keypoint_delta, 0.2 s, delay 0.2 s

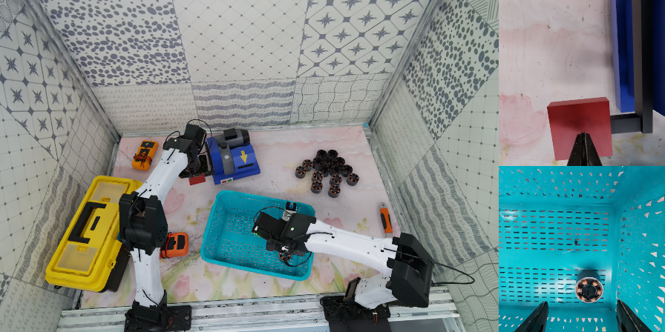R 102 883 298, 4 96 29, 99 1 -17, 63. L -209 881 562, -6 96 29, 98 1 18, 2. Camera 995, -1 83 56, 100 1 0

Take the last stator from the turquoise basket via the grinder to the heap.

R502520489510502506509497501 L500500500496500499504500501
